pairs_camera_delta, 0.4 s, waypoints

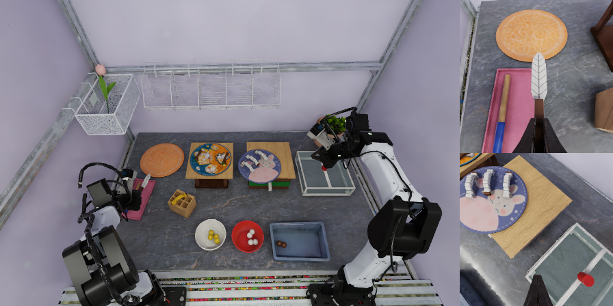R 315 12 850, -44 16 88, 71 -55 45, 0. L -358 156 888, 14 -15 98, 99 10 -13, 9. Camera 887, -1 -64 -77

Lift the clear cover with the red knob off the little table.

R: position x=+0 y=+0 z=+0 | L: position x=-28 y=+26 z=+37 rotation rx=+2.1 ry=-0.3 rz=-0.4 grip=-9
